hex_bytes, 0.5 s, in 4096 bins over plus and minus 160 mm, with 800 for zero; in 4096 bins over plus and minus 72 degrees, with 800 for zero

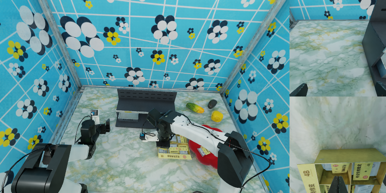R 108 715 307, -2 100 2, 6 -2 100, 0. L -244 715 448, 1 40 92, 100 -1 -1, 93. Camera 797, 2 74 67, 100 -3 0

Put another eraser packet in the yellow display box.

7EB8018A37FE800803FFF800800800800800800000
